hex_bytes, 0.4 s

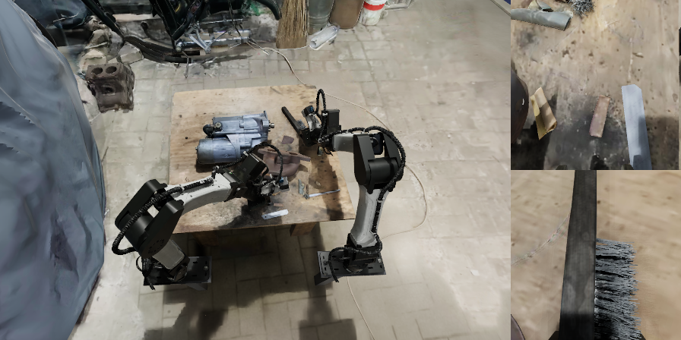R 212 883 669, -36 68 64, 88 2 47, 39. L 56 842 353, 57 82 8, 15 -1 -99, 31. Camera 900, 1 87 49, 100 -1 0

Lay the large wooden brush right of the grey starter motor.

82A7F07E48198057F86128057F986B800800800AC6
